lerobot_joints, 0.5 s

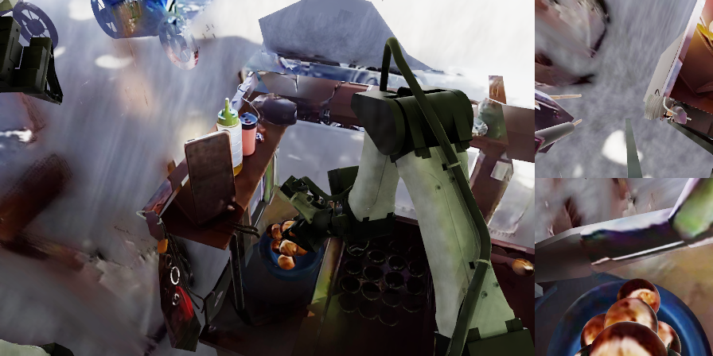R joints 10 145 55 41 -31 -31, 417 -66 -143, 46 61 -64, 79 -61 -1, 41. L joints 12 76 98 -85 6 12, 269 269 304, 47 0 -88, -2 -100 -1, 92. Camera -130 -11 542, 72 -1 -70, -4 -100 -3
{"right_j1.pos": 10.0, "right_j2.pos": 145.5, "right_j3.pos": 55.0, "right_j4.pos": 40.7, "right_j5.pos": -30.8, "right_j6.pos": -30.5, "right_grip.pos": 44, "left_j1.pos": 11.7, "left_j2.pos": 76.2, "left_j3.pos": 98.0, "left_j4.pos": -85.0, "left_j5.pos": 6.1, "left_j6.pos": 11.8, "left_grip.pos": 100}

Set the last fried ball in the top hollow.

{"right_j1.pos": 10.5, "right_j2.pos": 148.3, "right_j3.pos": 56.8, "right_j4.pos": 42.0, "right_j5.pos": -29.0, "right_j6.pos": -28.7, "right_grip.pos": 43, "left_j1.pos": 11.7, "left_j2.pos": 76.2, "left_j3.pos": 98.0, "left_j4.pos": -85.0, "left_j5.pos": 6.1, "left_j6.pos": 11.8, "left_grip.pos": 100}
